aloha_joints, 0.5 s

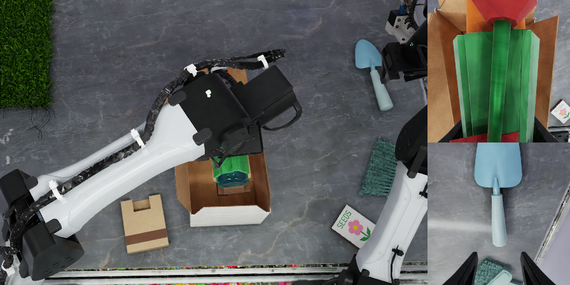R joints -17 139 136 -87 0 -24, 444 -445 89, 0 -1 -100, 11 -99 1, 54. L joints -58 120 124 -80 -9 -63, 260 -68 182, 26 -12 -96, 8 -99 15, 63. Camera 0 -2 850, 36 -6 -93, -2 -100 5
[-1.017, 2.102, 2.170, -1.394, -0.157, -1.100, 0.68, -0.305, 2.424, 2.374, -1.525, 0.006, -0.418, 0.58]

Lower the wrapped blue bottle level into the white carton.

[-1.032, 2.105, 2.173, -1.417, -0.202, -1.107, 0.24, -0.305, 2.424, 2.374, -1.525, 0.006, -0.418, 0.58]
